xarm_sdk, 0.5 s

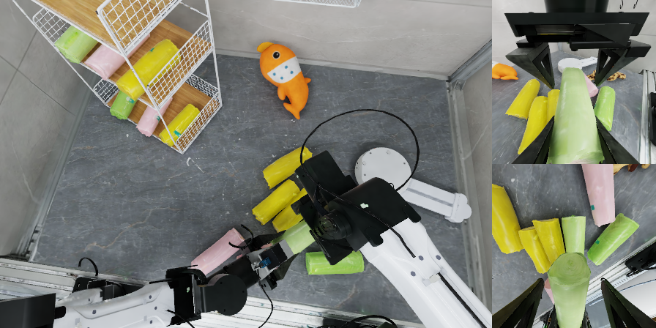R 221 -141 145, -1 0 -100, -76 -65 1, 79. L 179 -85 134, 60 -75 -27, -78 -62 0, 42. Camera 150 -3 723, 31 5 -95, 15 -99 0
right.set_servo_cartesian([220.9, -140.6, 144.5, 179.7, 0.6, -49.8])
right.set_gripper_position(762)
left.set_servo_cartesian([179.3, -84.8, 133.9, -180.0, -74.4, -51.4])
left.set_gripper_position(410)

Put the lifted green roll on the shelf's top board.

right.set_servo_cartesian([246.0, -165.1, 198.4, 180.2, -2.7, -43.7])
right.set_gripper_position(768)
left.set_servo_cartesian([173.6, -69.0, 131.9, -177.2, -72.4, -54.0])
left.set_gripper_position(373)
